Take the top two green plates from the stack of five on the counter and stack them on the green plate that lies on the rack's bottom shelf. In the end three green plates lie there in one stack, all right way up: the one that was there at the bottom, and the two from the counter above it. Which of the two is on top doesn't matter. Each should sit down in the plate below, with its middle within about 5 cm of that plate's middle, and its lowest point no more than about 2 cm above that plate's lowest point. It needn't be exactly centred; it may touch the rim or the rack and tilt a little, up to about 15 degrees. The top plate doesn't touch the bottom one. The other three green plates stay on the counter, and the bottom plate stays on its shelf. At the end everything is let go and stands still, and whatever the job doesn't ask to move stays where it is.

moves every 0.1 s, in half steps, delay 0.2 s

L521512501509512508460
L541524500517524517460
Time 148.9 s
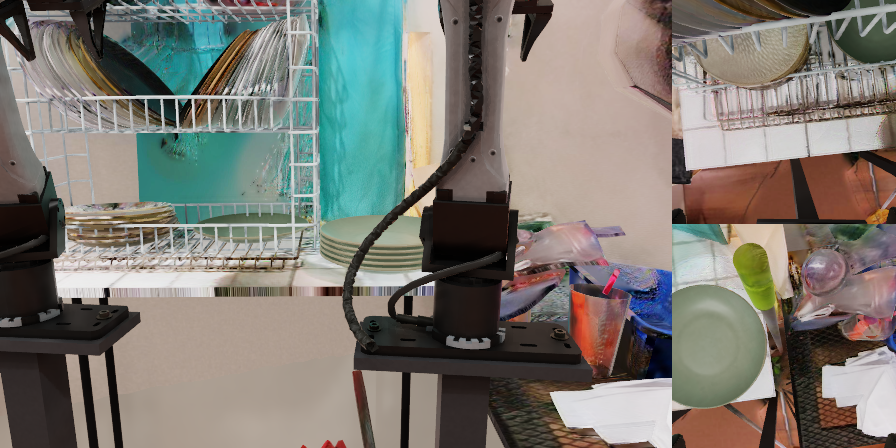C512 R551483432507588547599499488093 L410483426503589545600501491094

L557530500525532524460
L552522504533530525461
L545518515537526527470
L545520520537524527489
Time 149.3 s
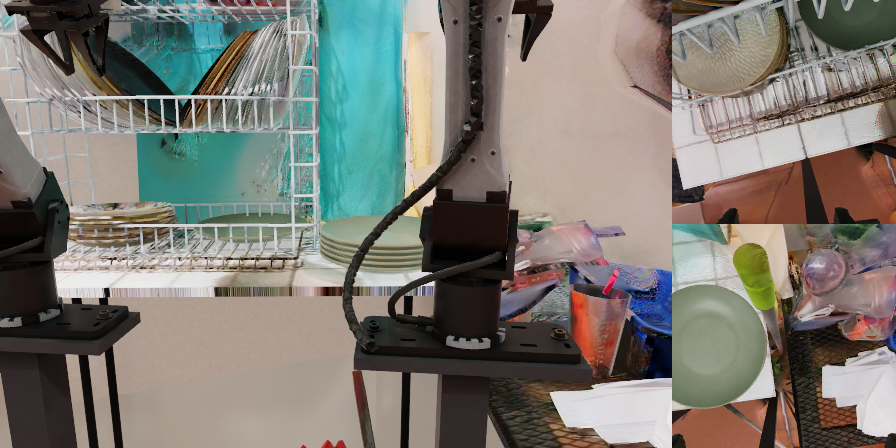C512 R551483432507588547599499488093 L418488423505587549596509474036

L546518522539524525500
L545516520540522524500
L545518520540520524500
L548516521542520523500
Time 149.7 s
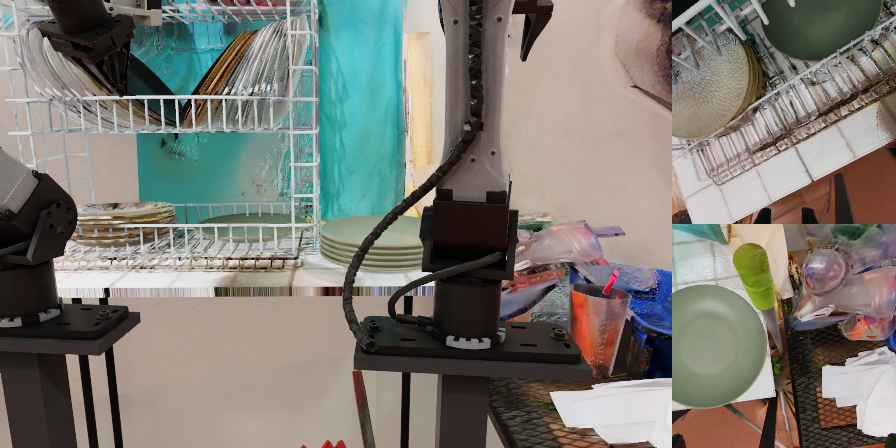C512 R551483432507588547599499488093 L429495422508580560585526454016

L549516519542518520500
L549514517542518520500
L554514513542518517500
L557514510542520517500
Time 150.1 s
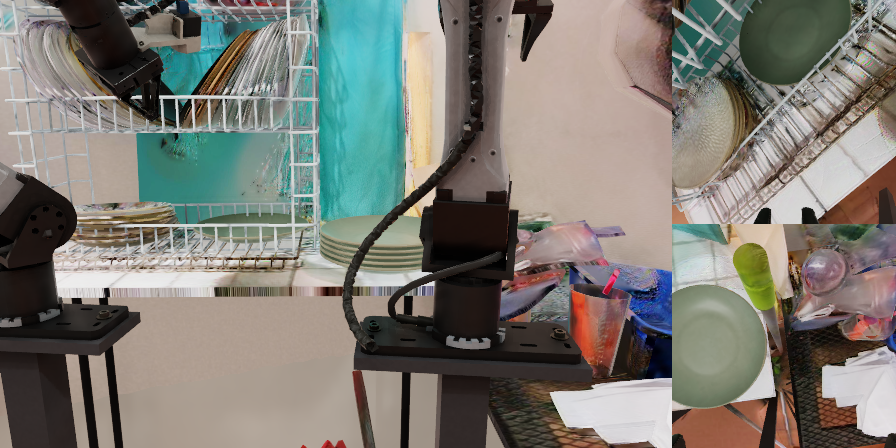C512 R551483432507588547599499488093 L439502421512572569568545442016

L559518509541520516500
L562518506541522516500
L567520503541524518500
L571522499541526518500
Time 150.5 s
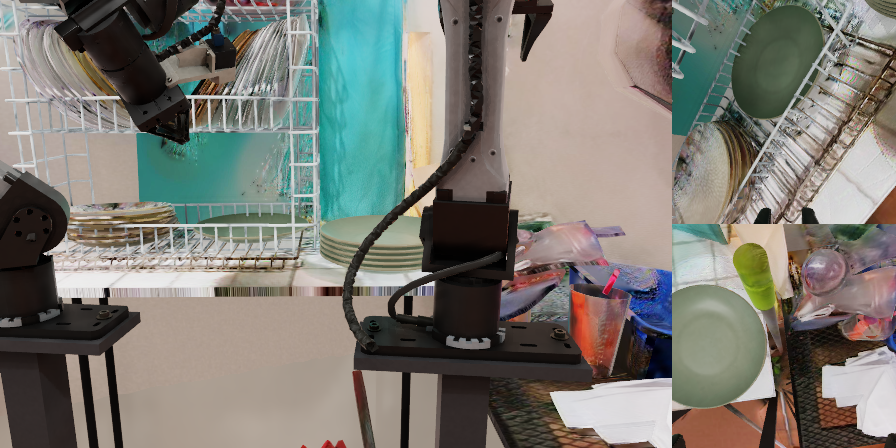C512 R551483432507588547599499488093 L450510419518562577551561439016

L551506505532518510500
L551506502530518509500
L558506499530520509500
L552508497528518509500
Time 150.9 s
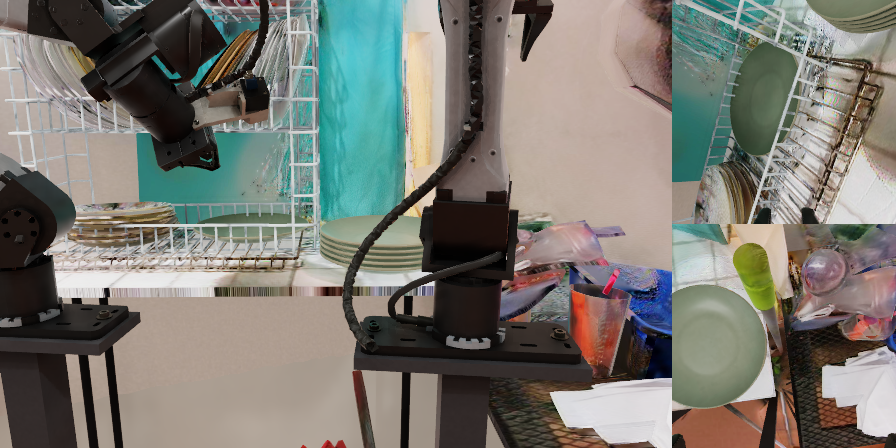C512 R551483432507588547599499488093 L460517417524554581532575441016

L557514495527520511500
L563516492529522510500
L556508493526520507500
L562512491525522508500
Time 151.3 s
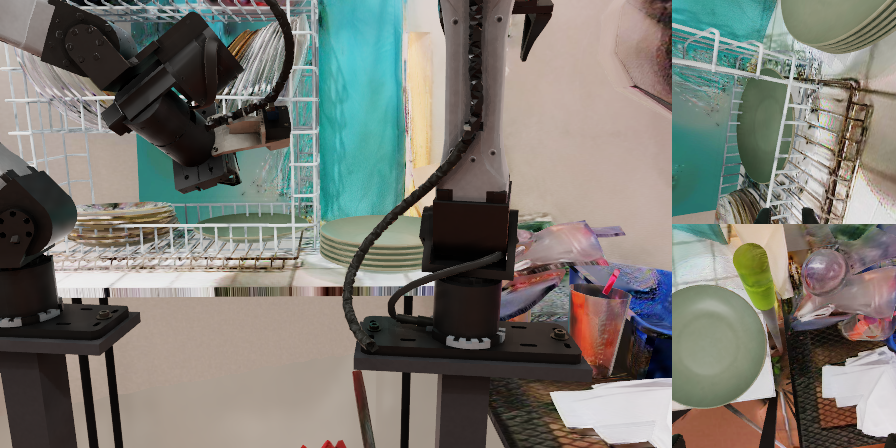C512 R551483432507588547599499488093 L468523416530547583517583446016

L569510490526524507500
L562510491523522507500
L566514490525524508500
L574512489525526505500
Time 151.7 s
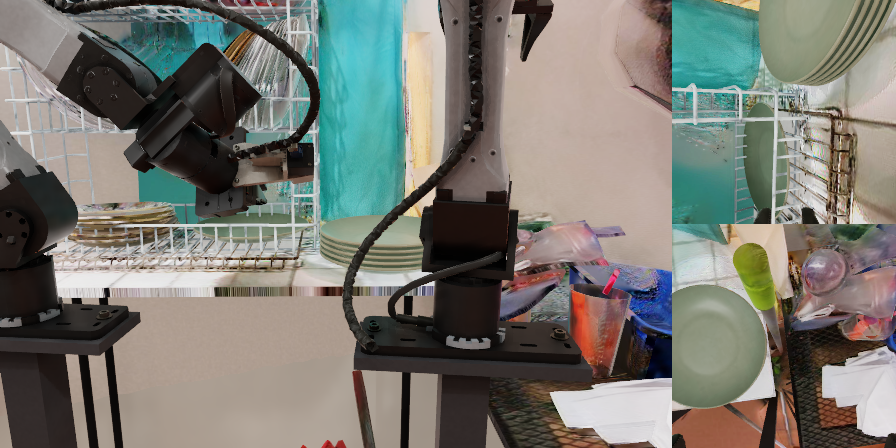C512 R551483432507588547599499488093 L476529413537543582502588453016

L568512489524524504500
L569512490524524504500
L572506493520522499500
L572506493517522499500
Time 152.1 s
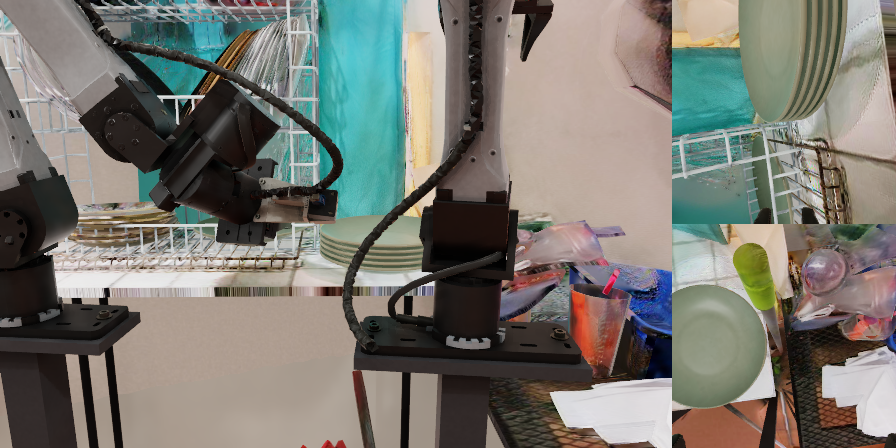C512 R551483432507588547599499488093 L485536411544539581487592463016

L559500493513520497500
L552490504509514492500
L544486513507508489500
L538488518502506490500
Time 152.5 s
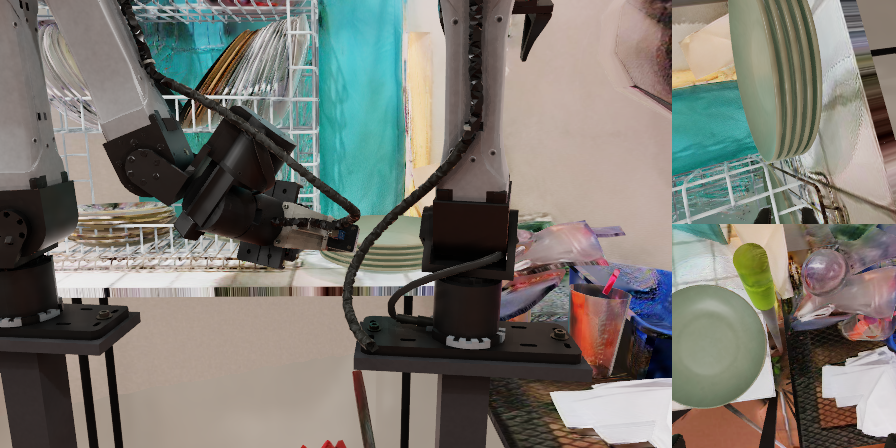C512 R551483432507588547599499488093 L492541410550535579478593472016

L533486522502502490500
L534482519501502489500
L534486516501502489500
L531488516501502492500
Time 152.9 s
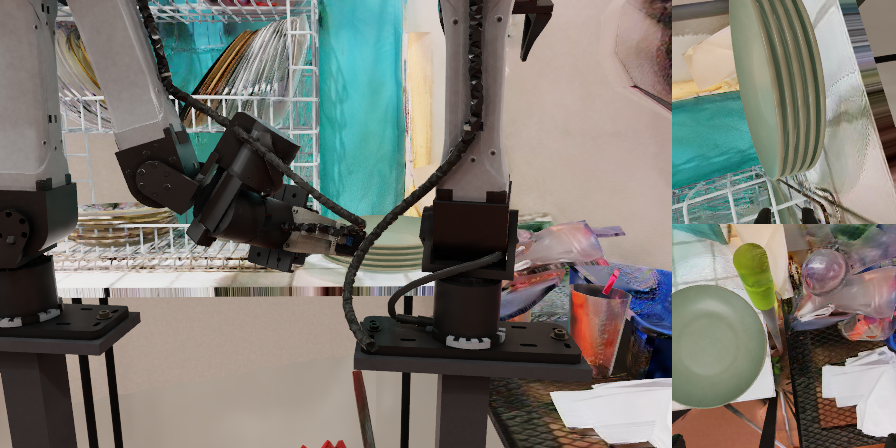C512 R551483432507588547599499488093 L495542413551534579477594474016

L529490517501502492500
L527488514501502492500
L523486510501502492500
L521484506501502492500
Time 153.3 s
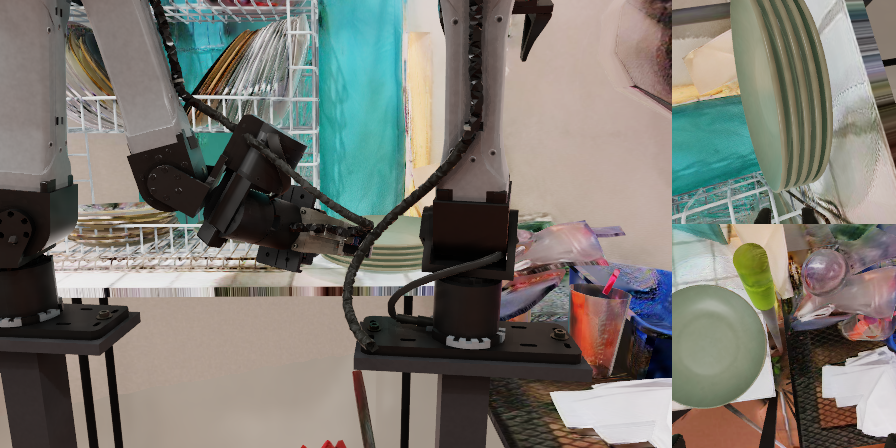C512 R551483432507588547599499488093 L497543414552534578477594474016

L518484506501500492500
L518486506501500492500
L515486506501500492500
L512488506499500493500
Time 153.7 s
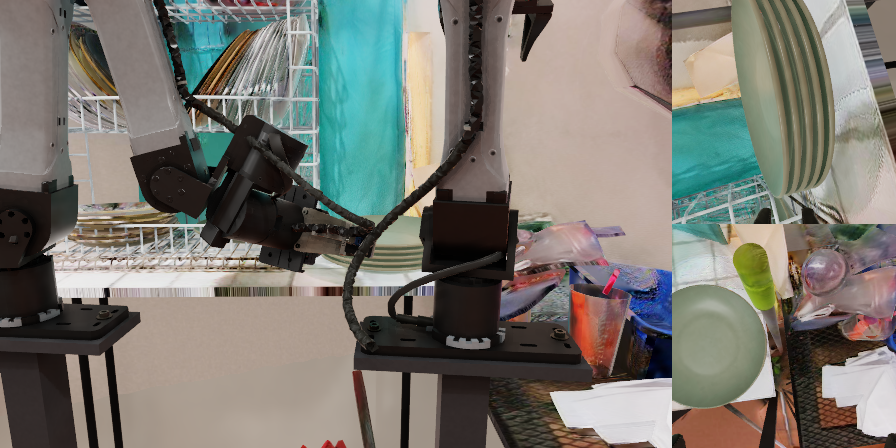C512 R551483432507588547599499488093 L498543415553534578477594475016

L507492502
L504496502
hold
hold
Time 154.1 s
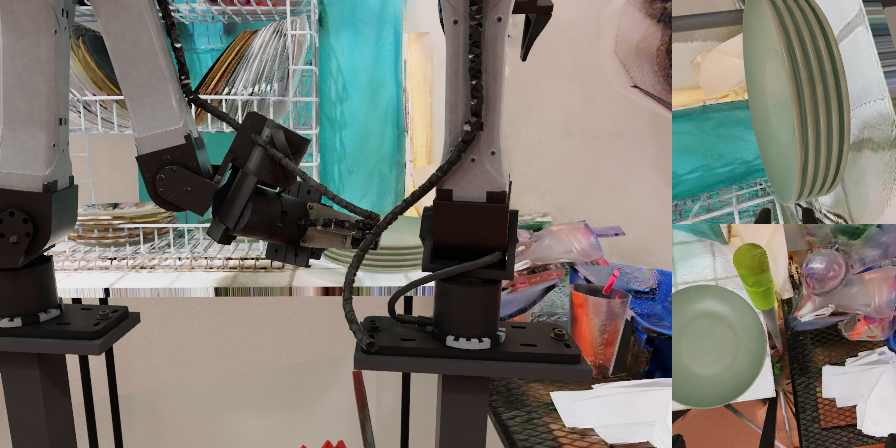C512 R551483432507588547599499488093 L500541415554532578480595475016

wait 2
L507510512
L515518521
L520524528
L517516517
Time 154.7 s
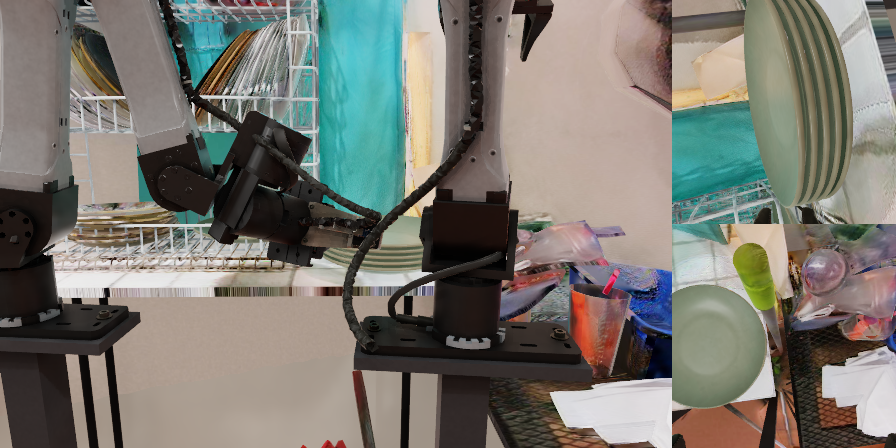C512 R551483432507588547599499488093 L500542416554532578481595474016

L517506515
L517502512
L516504513
L509506508
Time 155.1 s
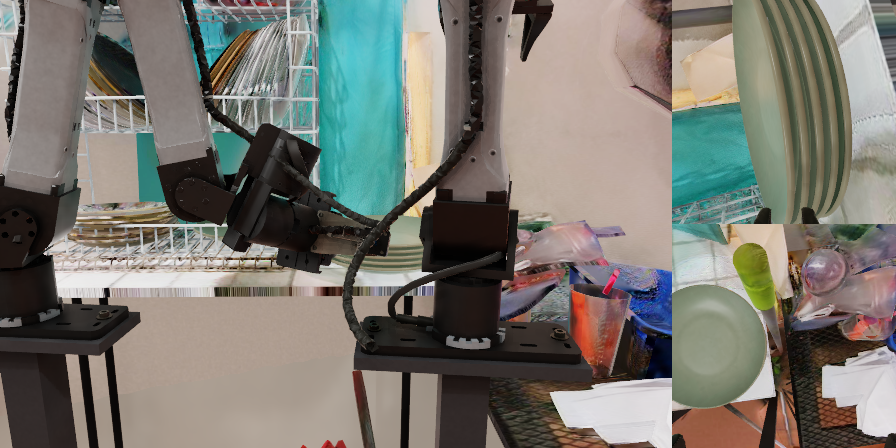C512 R551483432507588547599499488093 L503544420553532578481595474016

L508506507
L508508509
L509508508
L506508508
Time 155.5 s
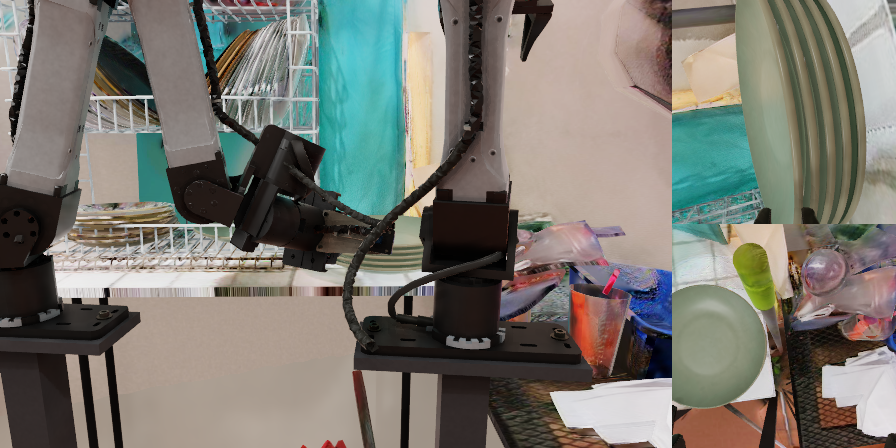C512 R551483432507588547599499488093 L504545422553532579482595474016

L508506507
L505506503
L504506502
L500506500
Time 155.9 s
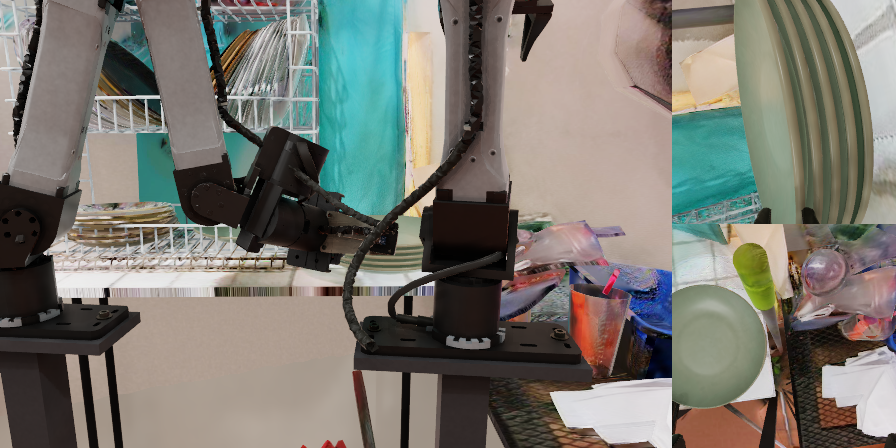C512 R551483432507588547599499488093 L505545424553532579482595474016

L500506500
L500506500
L500506500
L500504500
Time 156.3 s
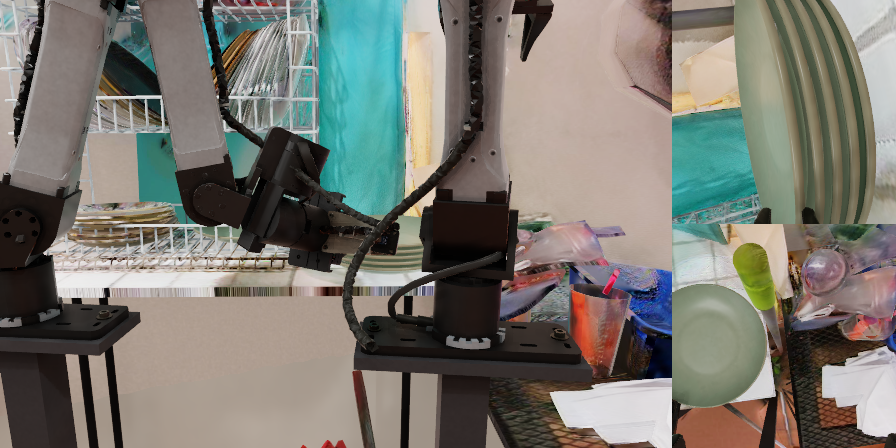C512 R551483432507588547599499488093 L506545424554532578482595474016

hold
hold
hold
L500498500
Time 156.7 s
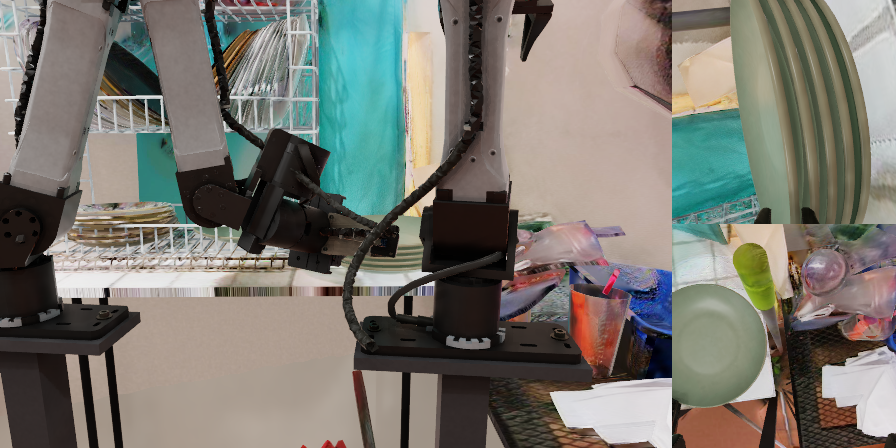C512 R551483432507588547599499488093 L506546424554532578481595474016

L501498502
L503496503
L503496503
L504498505
L503502507
L505504509
L506508511
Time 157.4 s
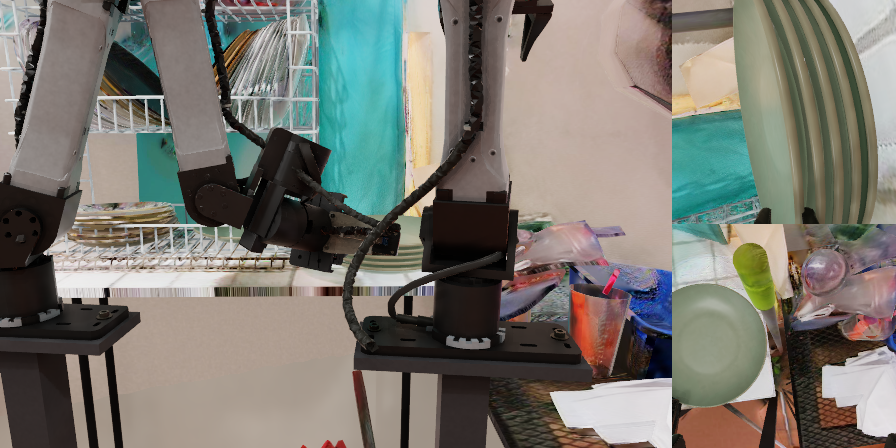C512 R551483432507588547599499488093 L506545425554532578481595474016

L505506506
L503502503
hold
hold
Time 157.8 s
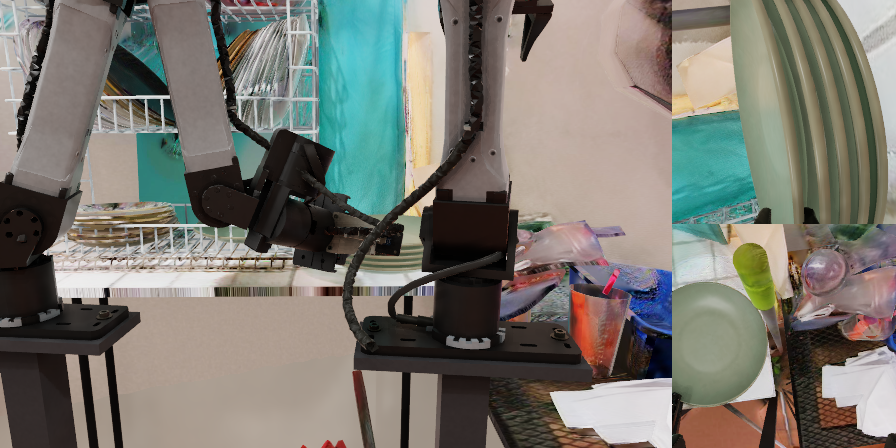C512 R551483432507588547599499488093 L507546426553532578481595474016

hold
L500500500500500500484
L500502500500500500484
hold
hold
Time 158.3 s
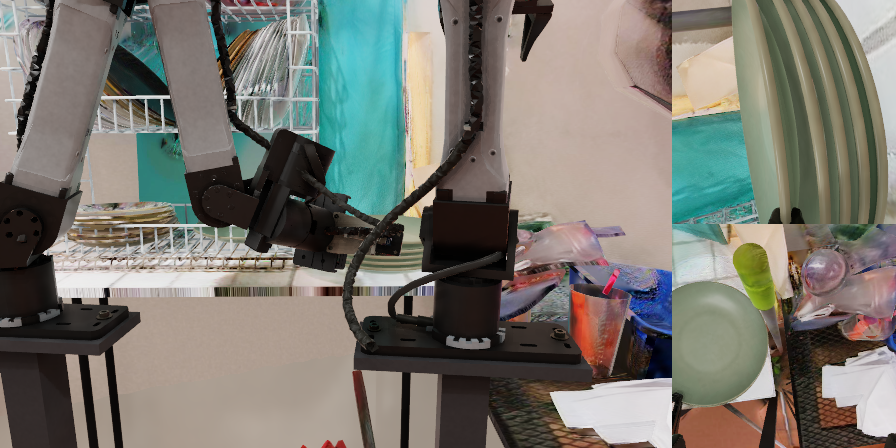C512 R551483432507588547599499488093 L507546426554532578481595474004

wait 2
L495478491
L492454481497500503498
L488436466492500506498
L483422454488498507498
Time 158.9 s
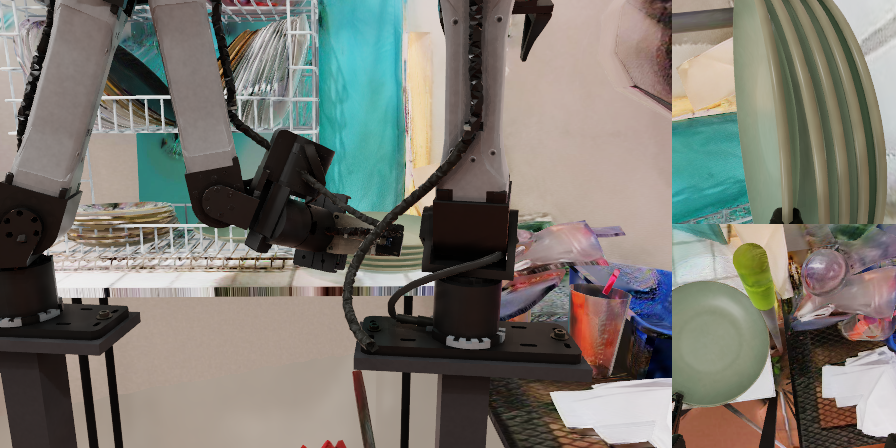C512 R551483432507588547599499488093 L507546426553533578480594474003

L488440463491498502498
L489466483494494502498
L486492499497492503498
L488492502500492500498
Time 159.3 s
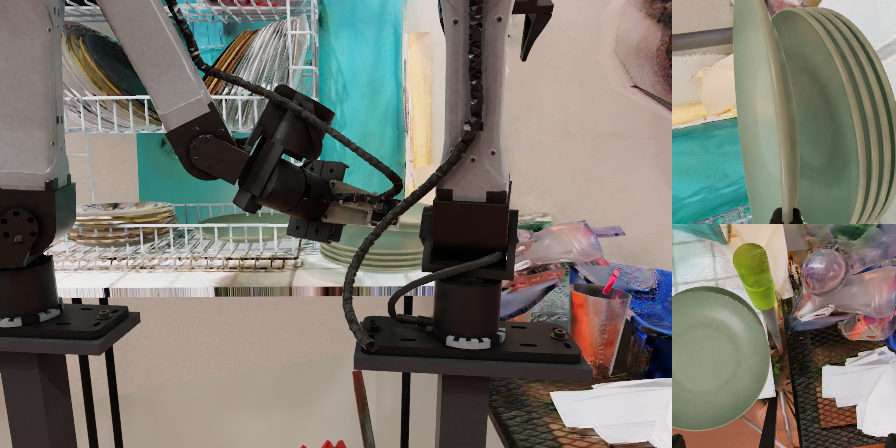C512 R551483432507588547599499488093 L506537420555538574476593471003

L497478503502492493498
L501472504502492490498
L501472504502494490498
L504472505502496490498
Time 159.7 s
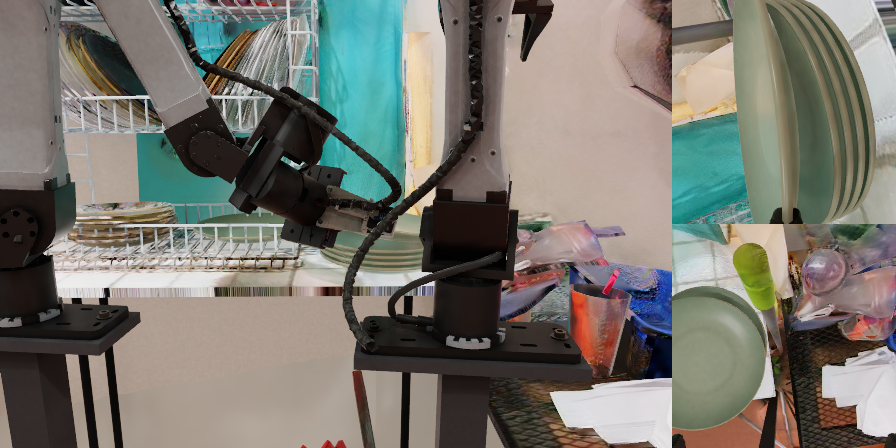C512 R551483432507588547599499488093 L504539420552542574472591469003

L506476501502498490498
L506486501502500493498
L504494499
L504496499
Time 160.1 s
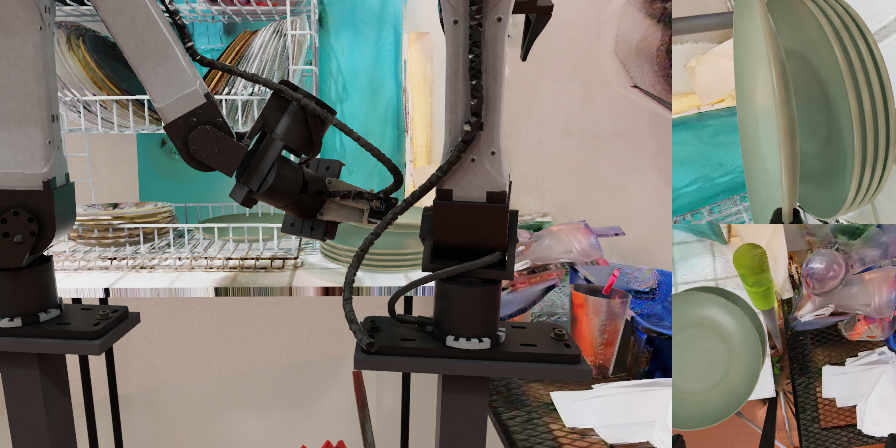C512 R551483432507588547599499488093 L504536420551540576476592469003

L503498497
hold
hold
hold
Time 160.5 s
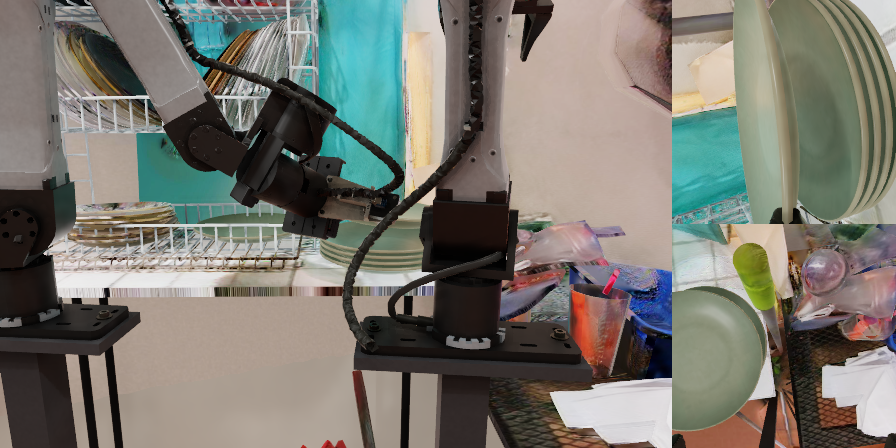C512 R551483432507588547599499488093 L505535420552538576477592469003

L499504498
L499506498
L499506498
L499506498
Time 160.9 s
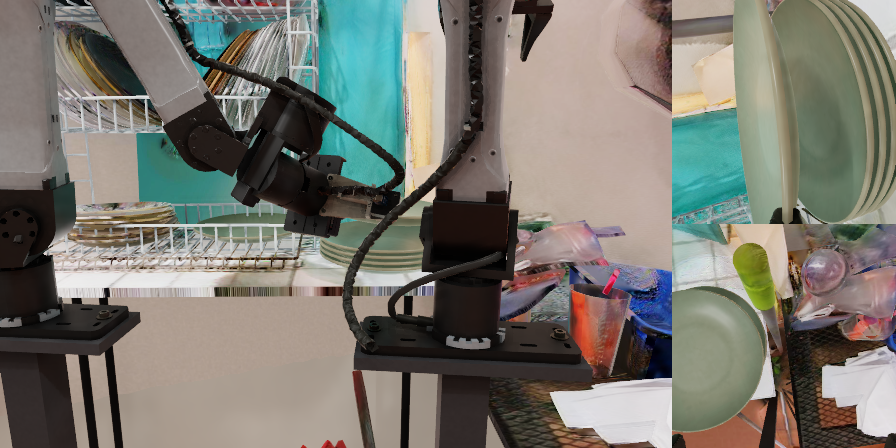C512 R551483432507588547599499488093 L505535420552538577478593469003

L482492478492498509498
L468478457484494513498
L463472451483492514498
L448470455483484511498
L426486460484478515498
L409498461486476521498
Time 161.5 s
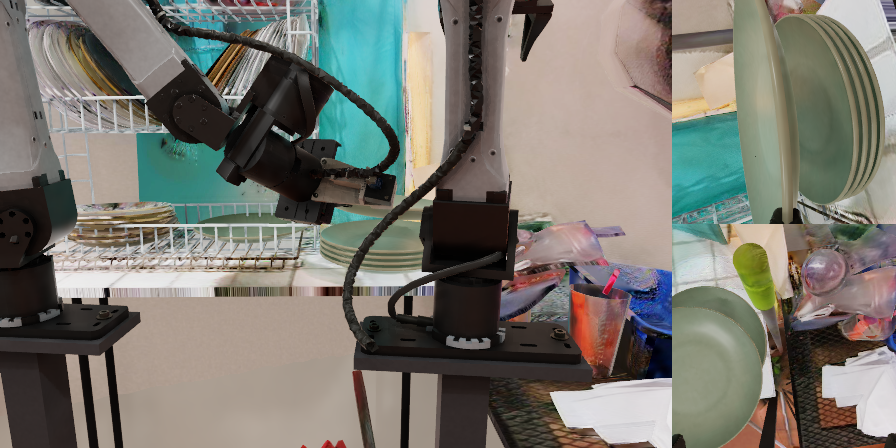C512 R551483432507588547599499488093 L503529413554542573477591465003

L397500468489472519498
L391498477494470515498
L385498485499468514498
L379498497500466513498
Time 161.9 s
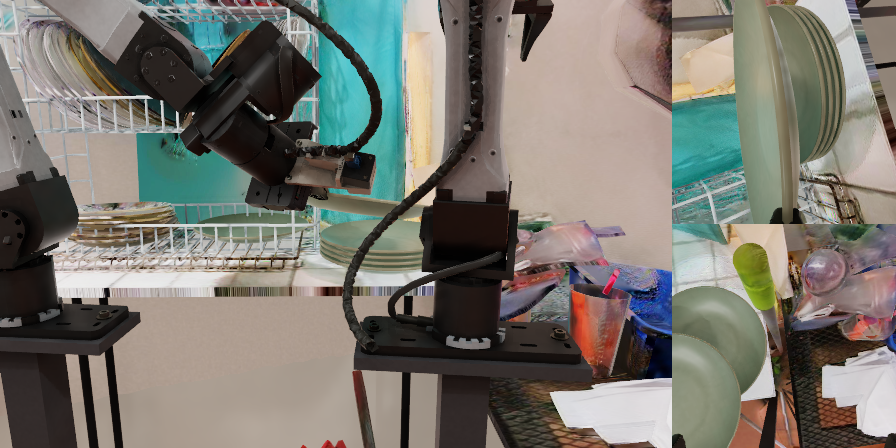C512 R551483432507588547599499488093 L494527404548550572475587456003

L374498507503466513498
L374498512504466512498
L371498525507466512498
L370502536509466514498
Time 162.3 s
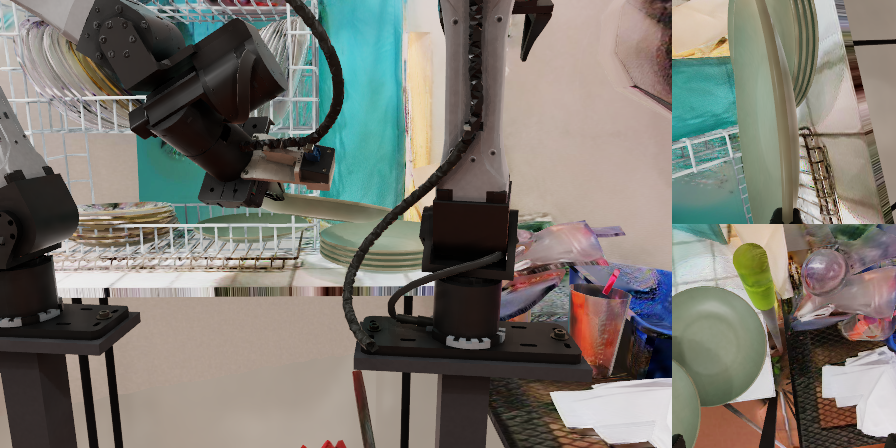C512 R551483432507588547599499488093 L481526400540554574480584450003

L367504546511466517498
L373508559514468520498
L381506573514470520498
L389504582515470521498
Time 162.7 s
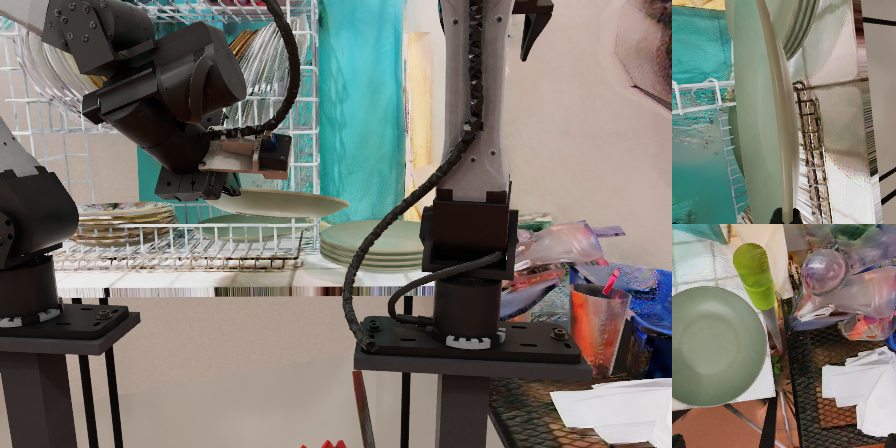C512 R551483432507588547599499488093 L467525402533556576488582445003

L410504586512476524498
L433508585509482526498
L453512582505486525498
L479516579502492522498
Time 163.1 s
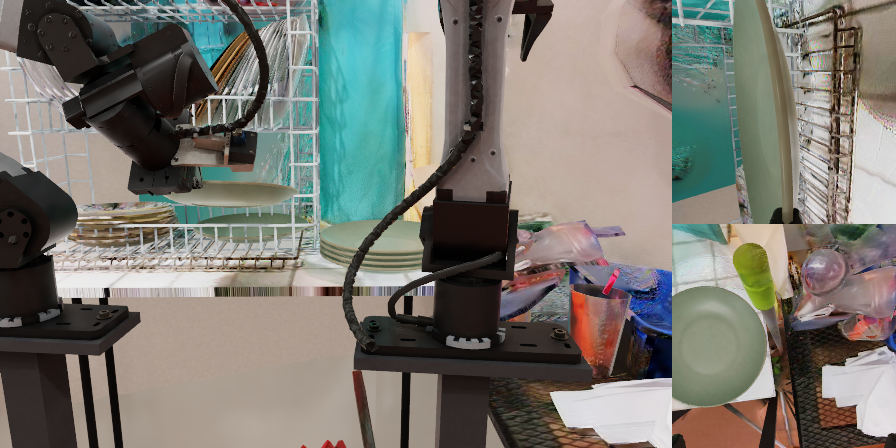C512 R551483432507588547599499488093 L453524416518553583499584446003

L500516582500494516498
L510516579499494514498
L523524579500494510498
L533524579502494506498
